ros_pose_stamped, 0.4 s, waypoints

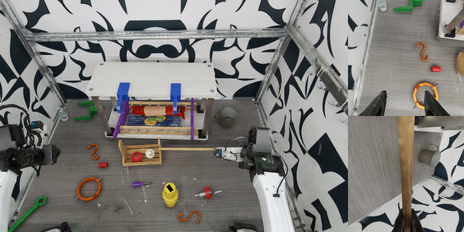R 286 -339 203, 64 -9 -77, 77 0 64, 9. L 268 371 224, 58 6 -81, 10 -100 0, 52. Camera -110 -83 889, 63 0 -77, -1 -100 -1
right_pose: {position: {x: 0.2857, y: -0.3392, z: 0.2027}, orientation: {x: 0.676, y: 0.652, z: 0.212, w: 0.269}}
right_gripper: {position: 0.0092}
left_pose: {position: {x: 0.2678, y: 0.3709, z: 0.2236}, orientation: {x: -0.950, y: -0.046, z: -0.307, w: 0.016}}
left_gripper: {position: 0.0523}

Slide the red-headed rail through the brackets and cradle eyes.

right_pose: {position: {x: 0.3104, y: -0.4049, z: 0.2934}, orientation: {x: 0.601, y: 0.603, z: 0.352, w: 0.389}}
right_gripper: {position: 0.0000}
left_pose: {position: {x: 0.2676, y: 0.3709, z: 0.2236}, orientation: {x: -0.951, y: -0.046, z: -0.307, w: 0.015}}
left_gripper: {position: 0.0524}
